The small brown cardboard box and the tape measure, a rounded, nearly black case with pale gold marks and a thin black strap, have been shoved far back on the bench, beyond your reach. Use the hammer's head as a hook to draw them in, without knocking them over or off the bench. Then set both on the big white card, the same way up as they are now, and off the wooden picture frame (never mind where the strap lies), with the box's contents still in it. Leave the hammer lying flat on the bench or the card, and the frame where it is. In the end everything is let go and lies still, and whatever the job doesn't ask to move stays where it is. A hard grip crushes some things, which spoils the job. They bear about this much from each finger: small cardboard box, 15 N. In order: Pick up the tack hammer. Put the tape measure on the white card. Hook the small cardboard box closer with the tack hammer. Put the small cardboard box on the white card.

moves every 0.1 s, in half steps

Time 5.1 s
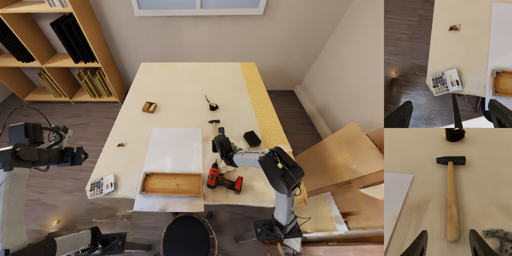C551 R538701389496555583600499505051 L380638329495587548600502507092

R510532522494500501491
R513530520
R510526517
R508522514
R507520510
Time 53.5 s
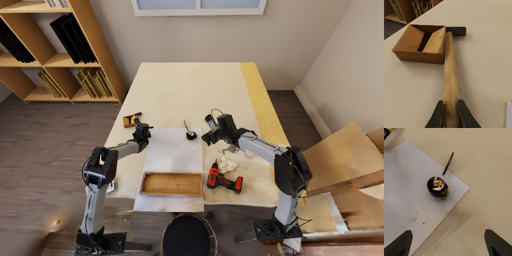C551 R521680388452567556576500565091 L410706415462546580591502542020

L497490499
L503492501
L505494502
L505496502
L505496502
L505498502
L505498502
L505498502
L505498502
L505498502
L505500502
L505498502
L505498502
L505500502
L505500502
L503498501
L521494508500506500490
L541488514500512500490
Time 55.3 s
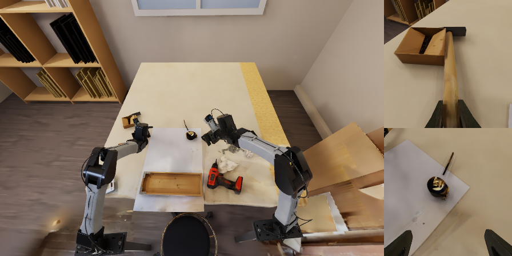C551 R521680388452567556576500565091 L409705415461546580590501543020

L541488532503522503490
L541490547507532501490
L532498543506530504490
L527522536499528507490
L520544530494526507490
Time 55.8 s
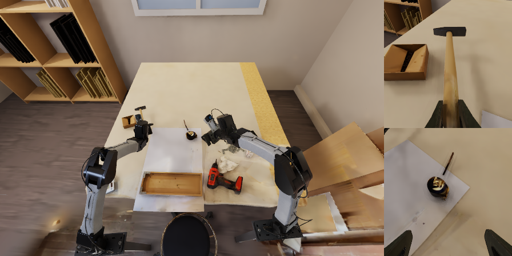C551 R521680388452567556576500565091 L416698421473540588595498531020

L516550532496524506490
L510558528494520507490
L504570520490516507490
L502574514489512505490
L501572513491508504490
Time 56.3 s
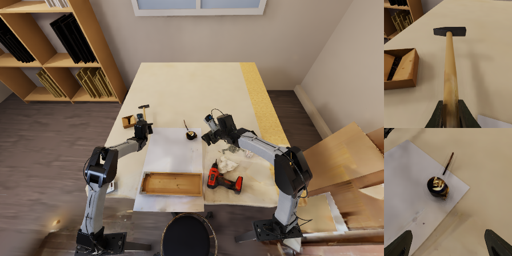C551 R521680388452567556576500565091 L417700424479539590597499523020

L500570511493506503490
L500562511493506503490
L500558509493506503490
L500554509493506503490
L500552509493506503490
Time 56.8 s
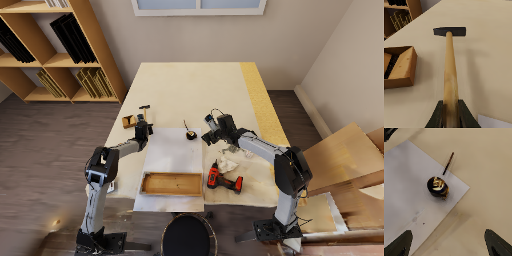C551 R521680388452567556576500565091 L418701424480538590597498522020

L500554509493506503490
L499554507493504503490
L499550503493504503490
L498536501495502502490
L501514502
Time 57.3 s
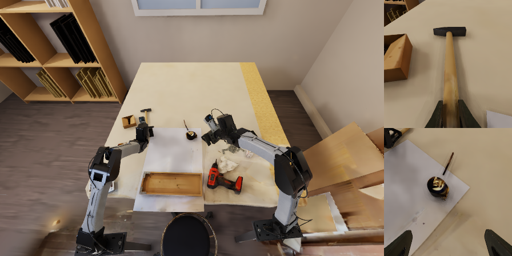C551 R521680388452567556576500565091 L417709425481541589598501521020

L502496504
L501494502
hold
hold
hold
L500498500500500500540
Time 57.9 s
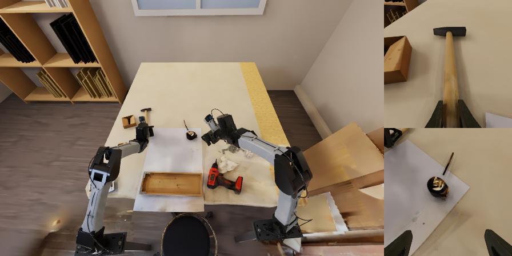C551 R521680388452567556576500565091 L418708425481540590598500520025

L500498500500500500540
L500466500504500498540
L499440498508500499534
L485410505510498498527
L469380514512496497510
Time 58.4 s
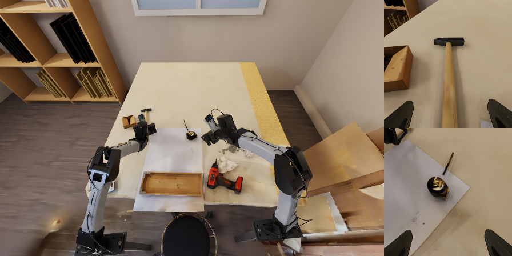C551 R521680388452567556576500565091 L417702427481538591598499521091

L444386523506492495500
L427406528502490495500
L430436525498490496500
L431462522493492494500
L435478522489492494500
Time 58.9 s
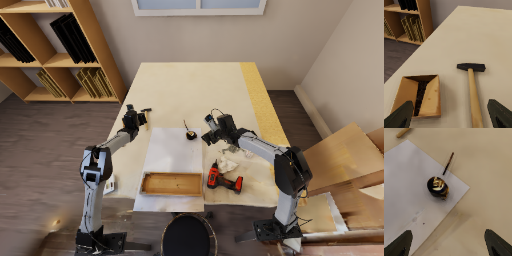C551 R521680388452567556576500565091 L401687433473538588595499530091

L443496523487494495500
L438526523484492494500
L441558520480492494500
L448572516480494494500
L470562511484496494500
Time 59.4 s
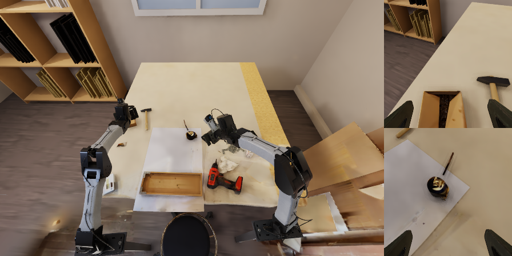C551 R521680388452567556576500565091 L387684438467544583593500537091

L485558507489500494500
L495558504490500493500
L498564501489500494500
L493570499489500494500
L492570497489500494500
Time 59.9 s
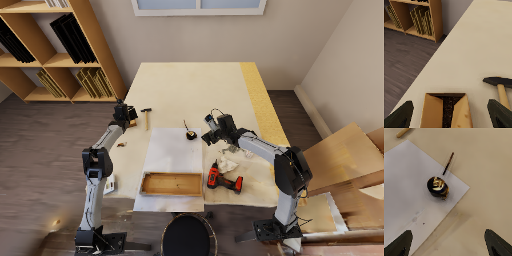C551 R521680388452567556576500565091 L385688440467546583593500537091

L492564497489500494500
L493560499489500496500
L496556500491500495500
L497558497489500496500
L498554496489500496500
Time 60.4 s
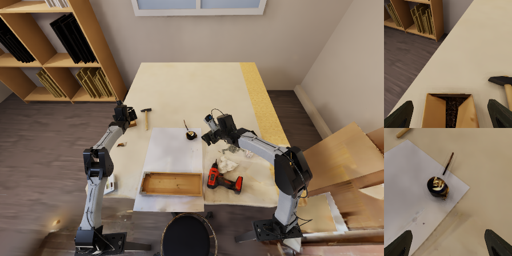C551 R521680388452567556576500565091 L383691441466546582592500538091

L500550496489500496500
L502546495491500495500
L501544493491500495500
L503544492491500495500
L503546492491500495500
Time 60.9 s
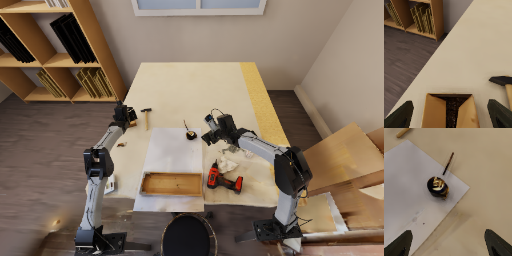C551 R521680388452567556576500565091 L383692441466546582592500538091

L501544493489500496500
L501542493490500498500
L500528496495500498500
L499504498
L500494500
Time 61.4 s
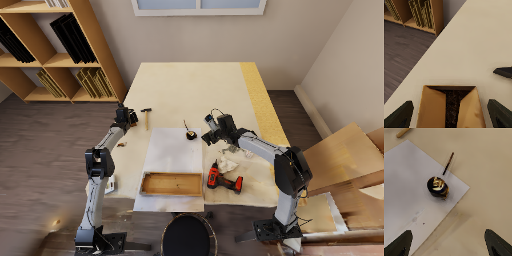C551 R521680388452567556576500565091 L384698440467551580592500538091

L500494500
L500494500
L500494500
L500496500
L500496500
L500494500
L500496500
L500496500
L500496500
L500496500
L500496500
L500496500
L500496500
L500496500
L501502497
L501508497498500501500
L501510497
L500506500498500501500
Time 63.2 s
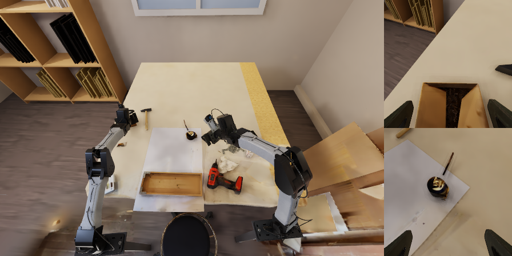C551 R521680388452567556576500565091 L384700439467551579592500538091

L502512499
L502516499497500499500
L502524499
L501528497496502500500
L501534497494500501500
L501540497494500501500
L499542498494500501500
L501548497491500500500
L501552497491500500500
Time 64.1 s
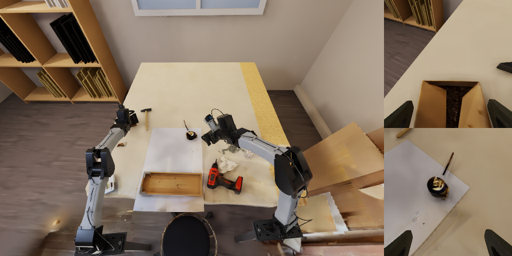C551 R521680388452567556576500565091 L384702439467553578592501538091

L501544497494500501500
L500530500
L500522500
L500524500
L500524500
L500524500
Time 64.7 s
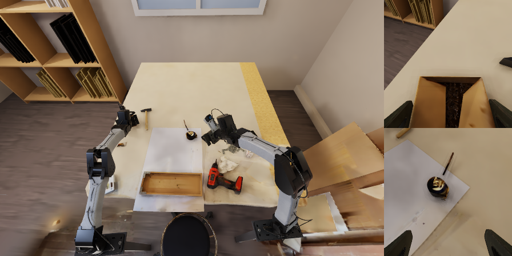C551 R521680388452567556576500565091 L384704439468554578593501538091

L500524500
L500520500
L501510502
L499496503
L500488504
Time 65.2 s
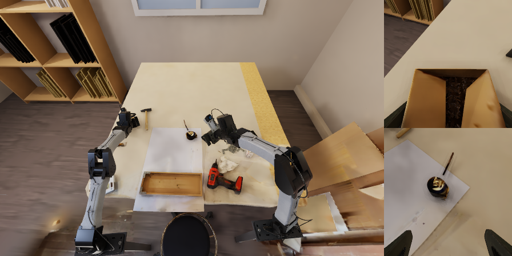C551 R521680388452567556576500565091 L384709438468556577593502538091

L500486504
L500486504
L501490502
L500494500
L500496500
L500496500
L500496500
L500496500
L500496500
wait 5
L500496500500500500495
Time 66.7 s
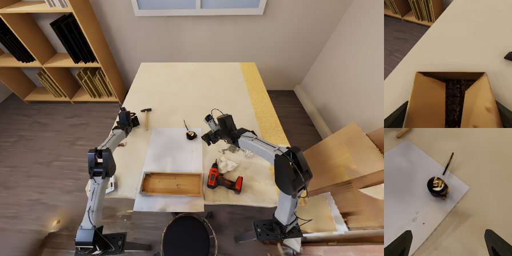C551 R521680388452567556576500565091 L384708439468555577593502538090

L500496500500500500495
L500496500500500500495
L500498500500500500495
L500496500500500500495
L500496500500500500495
